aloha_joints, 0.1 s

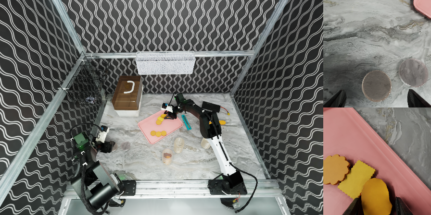R joints 26 154 129 -39 -42 -54, 502 27 16, 4 74 -67, 100 -6 -1, 45. L joints 46 68 33 -30 33 48, 248 396 95, 62 -17 -77, -27 -96 0, 76. Camera -120 53 893, 63 0 -78, -1 -100 -1
[0.796, 1.179, 0.582, -0.527, 0.578, 0.845, 0.81, 0.448, 2.691, 2.243, -0.681, -0.728, -0.937, 0.48]

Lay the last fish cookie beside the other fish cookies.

[0.796, 1.179, 0.582, -0.527, 0.578, 0.845, 0.82, 0.456, 2.699, 2.270, -0.693, -0.711, -0.937, 0.40]
